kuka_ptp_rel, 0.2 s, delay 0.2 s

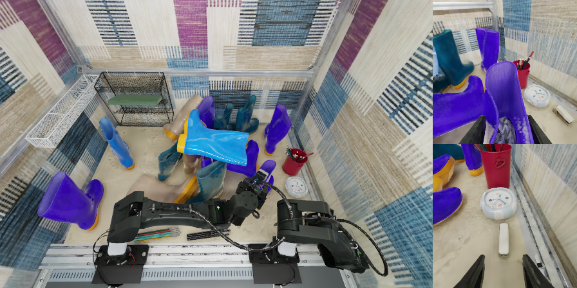R joints -103 77 29 -53 -64 -101, 116 -475 88, 89 -12 -45, -14 -99 -1, 44. L joints -82 115 89 12 -43 -8, 197 -240 251, 78 -60 -19, -62 -79 -3, 44. Camera -133 -68 868, 64 -1 -77, -1 -100 1

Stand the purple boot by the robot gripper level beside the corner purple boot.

R: GRIP(45.0)
L: PTP_REL {A1 -0.62, A2 -0.17, A3 9.07, A4 -16.05, A5 0.46, A6 -4.52}
L: GRIP(0.0)
